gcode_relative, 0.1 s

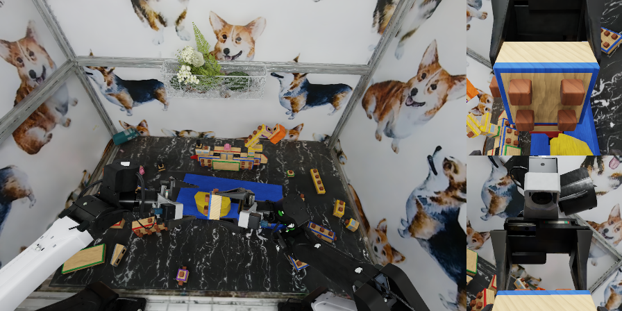R 205 -15 304, -2 99 16, 76 -9 65, 64. L 225 56 287, 18 -92 -35, -78 8 -63, 81. Camera -49 -51 803, 65 0 -76, 2 -100 2

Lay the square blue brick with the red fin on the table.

T1 G91 G1 X0.0 Y0.0 Z0.0 A0.0 B0.1 C-0.2 S23.2
T2 G91 G1 X0.0 Y0.0 Z0.0 A0.0 B0.0 C0.0 S81.6
